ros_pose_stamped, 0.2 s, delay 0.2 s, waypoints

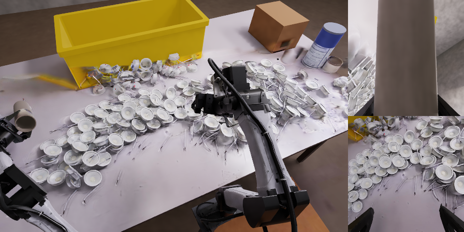R 284 -258 310, 65 11 -75, -24 -91 -34, 92. L 619 407 176, 78 -61 -12, 38 32 87, 70. Camera -107 31 874, 56 -24 -79, -39 -92 0
right_pose: {position: {x: 0.2841, y: -0.2577, z: 0.3105}, orientation: {x: -0.920, y: 0.176, z: -0.329, w: 0.121}}
right_gripper: {position: 0.0918}
left_pose: {position: {x: 0.6191, y: 0.4067, z: 0.1763}, orientation: {x: 0.566, y: 0.487, z: 0.131, w: 0.652}}
left_gripper: {position: 0.0701}

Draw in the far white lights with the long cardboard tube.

right_pose: {position: {x: 0.2827, y: -0.2447, z: 0.3121}, orientation: {x: -0.855, y: 0.294, z: -0.372, w: 0.208}}
left_pose: {position: {x: 0.5681, y: 0.4122, z: 0.1680}, orientation: {x: 0.563, y: 0.495, z: 0.119, w: 0.651}}
left_gripper: {position: 0.0285}
